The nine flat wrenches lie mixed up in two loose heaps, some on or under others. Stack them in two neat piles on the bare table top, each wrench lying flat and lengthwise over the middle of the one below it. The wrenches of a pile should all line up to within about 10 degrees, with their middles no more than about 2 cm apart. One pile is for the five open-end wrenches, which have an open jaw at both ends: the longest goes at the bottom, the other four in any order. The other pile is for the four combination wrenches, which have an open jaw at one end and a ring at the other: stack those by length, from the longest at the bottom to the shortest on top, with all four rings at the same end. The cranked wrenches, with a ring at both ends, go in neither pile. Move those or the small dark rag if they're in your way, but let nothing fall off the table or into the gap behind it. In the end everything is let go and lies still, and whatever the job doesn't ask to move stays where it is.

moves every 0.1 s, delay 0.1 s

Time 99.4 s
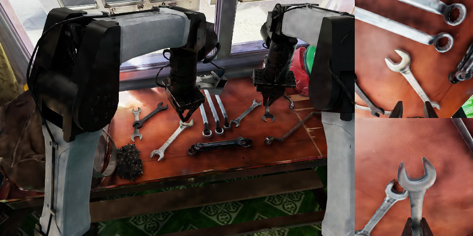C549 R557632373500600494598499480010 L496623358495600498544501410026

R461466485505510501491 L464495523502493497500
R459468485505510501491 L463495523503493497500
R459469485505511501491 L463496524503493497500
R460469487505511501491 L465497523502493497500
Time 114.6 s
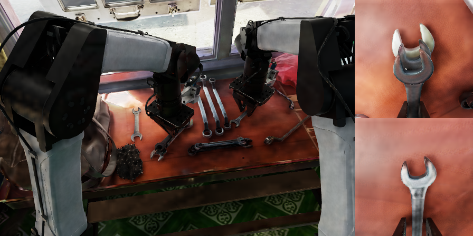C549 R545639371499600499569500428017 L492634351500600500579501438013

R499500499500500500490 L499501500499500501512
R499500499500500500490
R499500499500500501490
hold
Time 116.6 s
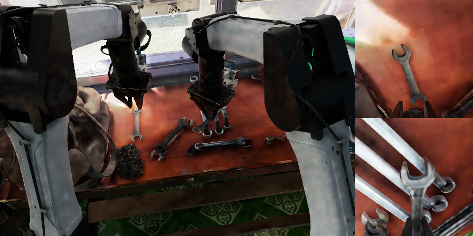C549 R516630359502600493576494435011 L466623368500600500599500484025

R456475487506500503490 L476504516500487500500
R455477487506500503490 L485503509500490500500
R457479489505500503490 L491502504500493500500
R460486487504499503490 L492502504500493500500
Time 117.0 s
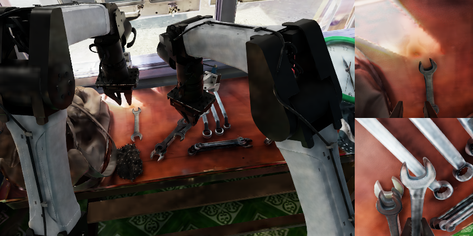C549 R502628354501600496578497437011 L459625373500600500600500496025

R465492488502499502490 L491503505500493500500
R474493490 L492503505500493500500
R481497495503500502490 L492502504500494500500
R488498498503500503490 L493501504501495500500
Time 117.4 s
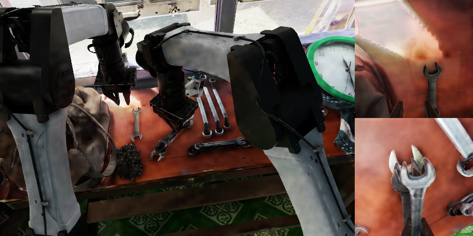C549 R495630351502600496579496439011 L458626374500600499600500501025

R491499500503500503490 L493501504501495500500
R493497499503500502490 L493501504501495500500
R493494500503500502490 L493502504501495500500
R493492499502500502490 L493502505501495500500
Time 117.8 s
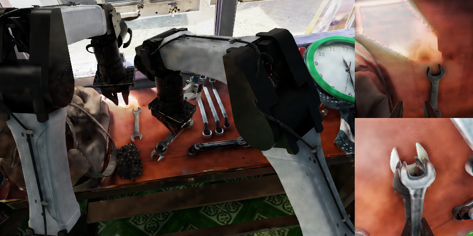C549 R494633351501600496579497439011 L457626375500600499600500504025

R494491499 L494502505501496500500
R494491498 L495501505501496500500
R494490498 L495501505501497500500
R494493498 L495500504501497500500
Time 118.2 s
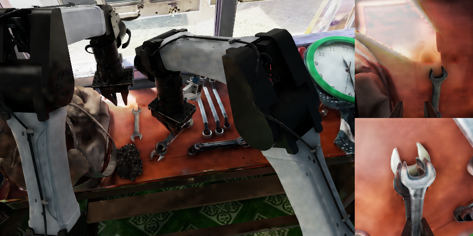C549 R493633351501600497579497439011 L456627375500600499600500506025

R495496499 L496500503501497500500
R497498500 L496500503
R498501501 L496500503
R499503500 L497500503
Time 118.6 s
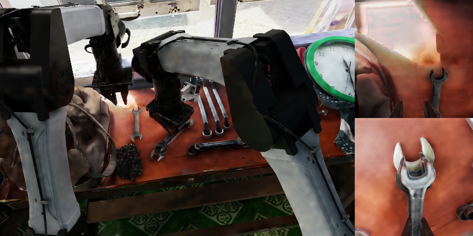C549 R492634350501600497579498439011 L455627376500600499600500507025

L498500502
hold
hold
hold
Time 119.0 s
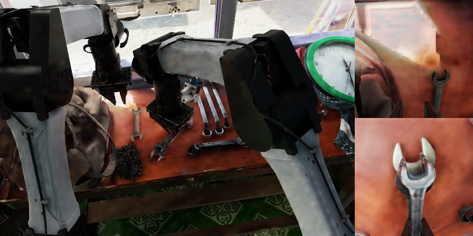C549 R492634350501600497579498439011 L455627376500600499600500509025

hold
hold
hold
hold
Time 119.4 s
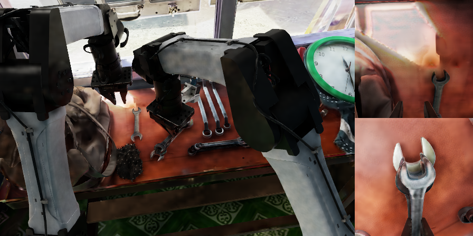C549 R492634350500600498579499439011 L455627376500600500600500509025

R499500500500500501514
R499500500500500501514
R499500500500500501513
R499498501
